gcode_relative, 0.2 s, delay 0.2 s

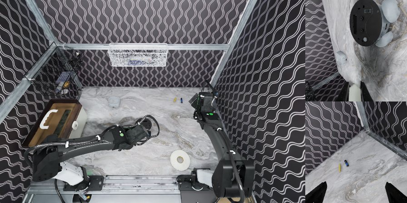R 390 -359 245, 80 -31 -52, -53 -76 -37, 95. L 256 66 158, 72 8 -69, -69 0 -73, 19. Camera -118 -55 883, 63 -1 -78, -1 -100 1

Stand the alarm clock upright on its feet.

T2 G91 G1 X-9.5 Y-13.0 Z-16.3 A-0.4 B1.1 C-1.1 S20.3
